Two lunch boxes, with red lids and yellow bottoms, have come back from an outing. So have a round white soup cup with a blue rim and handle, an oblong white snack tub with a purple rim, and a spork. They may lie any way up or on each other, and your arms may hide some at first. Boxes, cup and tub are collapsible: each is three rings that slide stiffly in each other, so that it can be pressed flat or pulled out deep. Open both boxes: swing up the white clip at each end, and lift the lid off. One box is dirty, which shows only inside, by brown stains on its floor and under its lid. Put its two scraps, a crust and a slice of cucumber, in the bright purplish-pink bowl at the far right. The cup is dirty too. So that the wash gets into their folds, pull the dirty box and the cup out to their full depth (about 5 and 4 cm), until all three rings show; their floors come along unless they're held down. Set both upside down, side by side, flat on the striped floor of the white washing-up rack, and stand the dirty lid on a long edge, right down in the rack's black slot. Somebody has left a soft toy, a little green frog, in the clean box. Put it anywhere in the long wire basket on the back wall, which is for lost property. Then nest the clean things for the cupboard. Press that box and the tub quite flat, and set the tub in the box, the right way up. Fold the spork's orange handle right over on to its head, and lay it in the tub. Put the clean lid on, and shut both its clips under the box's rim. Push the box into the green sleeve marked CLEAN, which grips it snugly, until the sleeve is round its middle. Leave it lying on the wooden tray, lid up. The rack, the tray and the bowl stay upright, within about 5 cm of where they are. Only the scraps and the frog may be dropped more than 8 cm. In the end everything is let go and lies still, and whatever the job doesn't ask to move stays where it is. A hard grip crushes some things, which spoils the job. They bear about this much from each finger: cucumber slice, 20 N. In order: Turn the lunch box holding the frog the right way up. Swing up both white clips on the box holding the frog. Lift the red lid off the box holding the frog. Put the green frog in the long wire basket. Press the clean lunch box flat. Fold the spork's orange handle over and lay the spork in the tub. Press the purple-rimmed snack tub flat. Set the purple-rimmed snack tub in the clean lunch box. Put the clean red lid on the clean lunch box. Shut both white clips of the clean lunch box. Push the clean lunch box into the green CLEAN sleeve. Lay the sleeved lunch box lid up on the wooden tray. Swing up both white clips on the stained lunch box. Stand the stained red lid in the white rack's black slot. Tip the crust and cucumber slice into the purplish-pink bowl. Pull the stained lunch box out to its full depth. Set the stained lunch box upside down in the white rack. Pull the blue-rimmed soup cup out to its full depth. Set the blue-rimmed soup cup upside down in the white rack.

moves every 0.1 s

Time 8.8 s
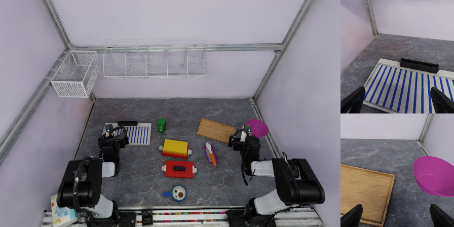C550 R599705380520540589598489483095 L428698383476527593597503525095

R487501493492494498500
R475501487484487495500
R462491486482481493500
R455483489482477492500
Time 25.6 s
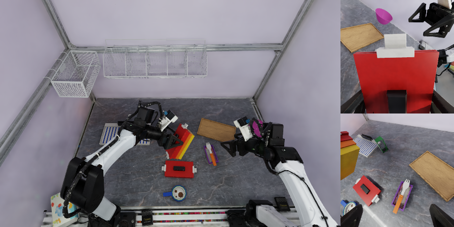C550 R567670351446562557581519556094 L515670354590543505526456414084

R538535508489496464500 L484552505510519535490
R535531505488495468500 L482556506511521539490
R524525498489496478500 L482559506511522541490
R515519493490497487500 L482559505511523543490
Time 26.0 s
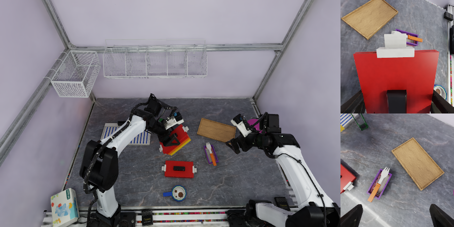C550 R575677356464577552581498559094 L513685362570571503524480405084

R508515489492499493500 L482558505511523544490
R505511490493500497500 L481556508511522544490
R504510491493501498500 L482555508510520541490
R503509491493501499500 L483555507509518538490
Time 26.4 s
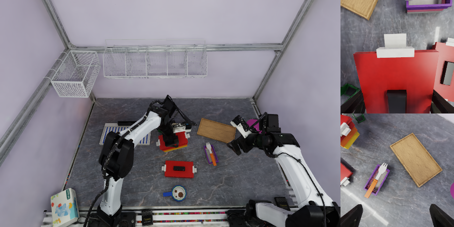C550 R577678355467580550580496560094 L512701369540591506508503400084

R502508492494501500500 L484549499504513527490
R501506495495500500500 L486543493499508517490
R501503497 L486532490496504510490
L487528487494503507490
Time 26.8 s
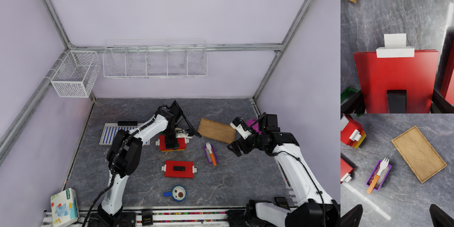C550 R577680353467582546580498560094 L511711371528596509500510400084

L488524485493502506490
L488520484493502506490
L488517484493502506490
L488515485492502506490
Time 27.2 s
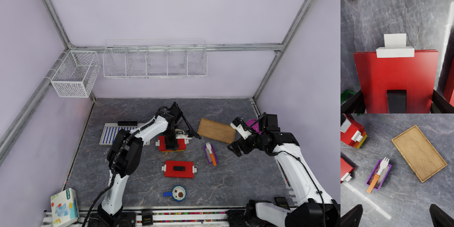C550 R577680353467583546580499560094 L511713371528596510499511401084

L489514484492502506490
L488514484492502506490
L489513485493501505490
L491510487494501504490
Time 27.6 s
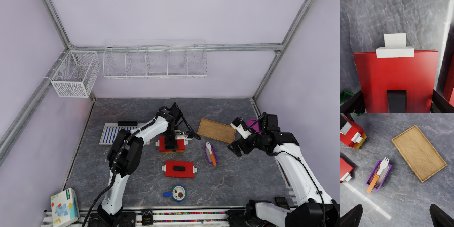C550 R577680353467583546580499560094 L510714370527596508498509400084

L492509488494500504490
L493508490495500503490
L495506494497500502490
L498503498
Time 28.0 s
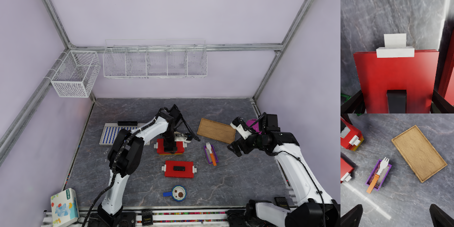C550 R577680353467582546580499560094 L508715367524597504497505400084

L499502500
hold
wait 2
R499500499500501501500 L500501501500500500514
R498500499499502502500 L500501500500500500513
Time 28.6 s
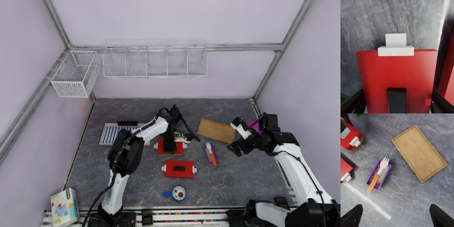C550 R577680353467582546580499560094 L508716367523597503497504400090

R477502505488505512491 L500500501500499500510
R457504510477508522491 L501497502
R439512517469510529482 L501496501500500500500
R431519515466510533482 L499496499
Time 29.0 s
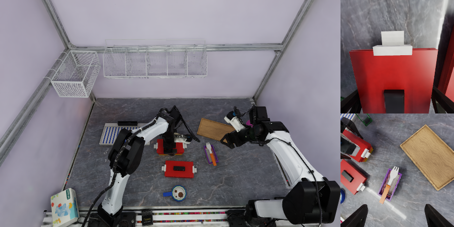C550 R566681359455583533582523553075 L507717366522597502497503400095

R431526513464511534482 L496477496498499500500
R432527516465511534482 L493457494497499500500
R432530518467510534482 L490442495493490495491
R432532519469510533482 L487435496489482489491
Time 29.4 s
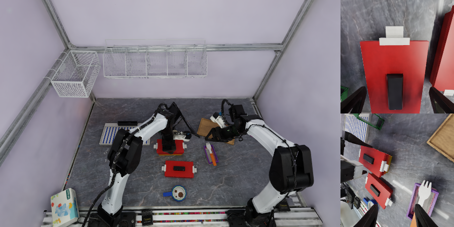C550 R547693365434575510574561529048 L505710366522598498501498400089

R438536514471508529488 L482441495484472484482
R443538511473507526495 L480447495481466481482
R452530504481505518500 L481457495479464479482
R459521498489502512500 L484463495479464478482
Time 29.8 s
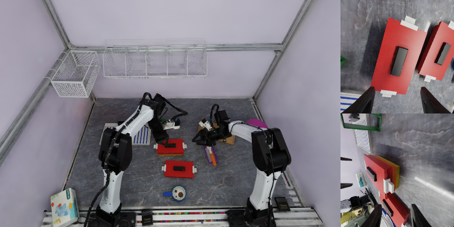C550 R532706369421561499561579506040 L496699367537592491532478408063

R472508495495501507500 L485469496479464477482
R484504493496500505500 L485475494478463477482
R493506492495500503500 L485481496479463477488
R496507490495499502500 L485485500480463477495
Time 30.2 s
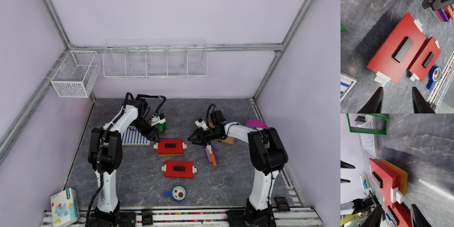C550 R528705371419559500558581506040 L487698366556582488558451435041

R496508489495499502500 L486489505482464477500
R496508489495499502500 L485493508483464476500
R497508490495499502500 L484501509484464477500
R497505492497499501500 L483507510484464477500
